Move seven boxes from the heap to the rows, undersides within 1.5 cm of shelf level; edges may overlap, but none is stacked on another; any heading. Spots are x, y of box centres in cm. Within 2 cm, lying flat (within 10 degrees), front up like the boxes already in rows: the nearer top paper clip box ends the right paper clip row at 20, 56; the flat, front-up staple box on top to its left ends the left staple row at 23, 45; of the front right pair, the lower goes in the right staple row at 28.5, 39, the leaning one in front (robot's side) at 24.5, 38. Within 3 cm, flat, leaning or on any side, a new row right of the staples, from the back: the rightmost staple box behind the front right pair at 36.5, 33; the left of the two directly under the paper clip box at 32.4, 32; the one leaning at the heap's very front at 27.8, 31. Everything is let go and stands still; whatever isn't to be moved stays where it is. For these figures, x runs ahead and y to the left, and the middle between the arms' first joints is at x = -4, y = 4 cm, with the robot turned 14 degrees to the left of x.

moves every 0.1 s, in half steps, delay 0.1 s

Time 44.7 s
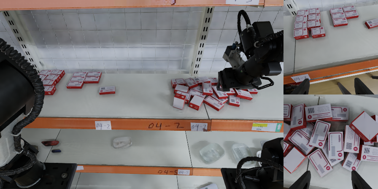C542 R573599367495587549599500511063 L397586342517565574598499479068

R498542514512490503500
R484546502503494503500
R481528498502494505500
R484512502505496504500
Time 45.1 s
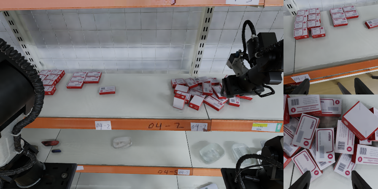C542 R577606368495587549599499511063 L397586342517565574598499479068

R485502504507496505500
R486502503507496505500
R486502503507496505500
R486502503507496505500
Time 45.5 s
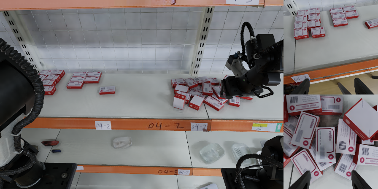C542 R577607368495587549599499512062 L397586342517565574598499479068

R487502501507496505500
R487500499505498504500
R491496500505498504500
R495492502
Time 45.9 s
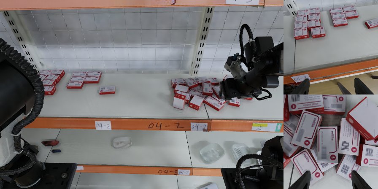C542 R576608368494587550599499513062 L397586342517565574598499479068

R497490501
R500494500
hold
hold
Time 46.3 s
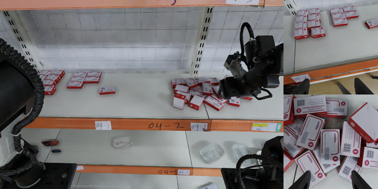C542 R575607368493585552599500514062 L397586342517565574598499479068

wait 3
R500506511503498499500
R496510520506494501500
R495520522504496500500
R496532520
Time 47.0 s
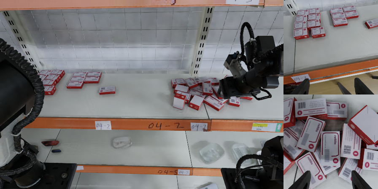C542 R574607369492584553599501514062 L397586342517565574598499479068

R498534510496498498500
R497532501
R497522501
R497516501
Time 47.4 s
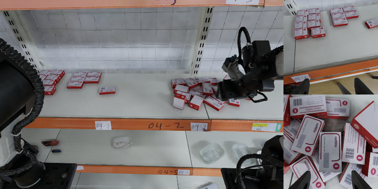C542 R574611370492584553599501514062 L397586342517565574598499479068

R497510503
R497510501
R497510501
R498512499
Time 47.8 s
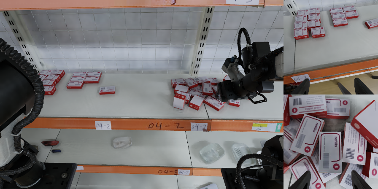C542 R574612370492584553599501514062 L397586342517565574598499479068

R498510499
R500506500
hold
hold
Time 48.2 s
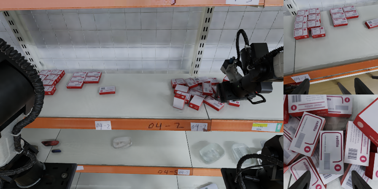C542 R574613370491585552599501515062 L397586342517565574598499479068

R499502508
R495502517
R496500520499498497500
R500492526
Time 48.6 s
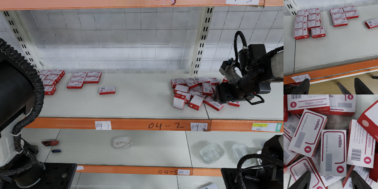C542 R573614371491585551599501516062 L397586342517565574598499479068

R503492519
R503492514
R502492510
R502492510
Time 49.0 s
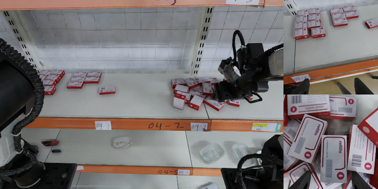C542 R573614372491585551599501516062 L397586342517565574598499479068

R502492510
R502492510
R503492508
R502492505
R502494501
